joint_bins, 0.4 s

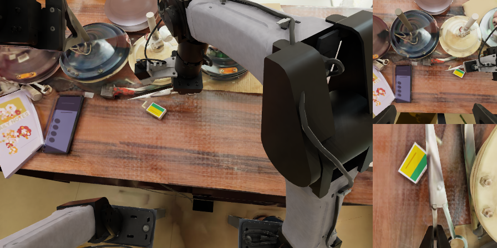R joints 34 122 99 -63 -10 -65, 334 63 61, -6 19 -98, 99 16 -3, 5. L joints 13 76 98 -84 6 10, 273 247 308, 47 1 -88, 2 -100 0, 92. Camera 59 4 546, 35 8 -93, 10 -99 -4

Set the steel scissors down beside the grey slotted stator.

128 127 127 130 128 129 0 128 128 128 128 128 128 255
